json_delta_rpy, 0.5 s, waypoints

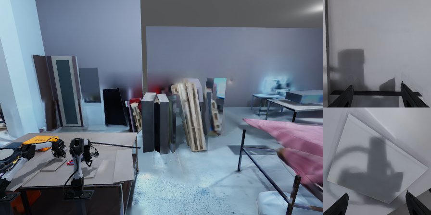R 334 -251 93, -2 -2 -100, -77 -64 3, 83. L 579 172 31, 40 -2 -92, -6 -100 -1, 69. Camera -1054 -956 1041, 97 -4 -24, -4 -100 0

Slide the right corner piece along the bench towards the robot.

{"right": {"position": {"x": 64.4, "y": -33.9, "z": -25.9}, "rotation": {"roll": 3.3, "pitch": 1.2, "yaw": 7.7}, "grip": 0.97}}
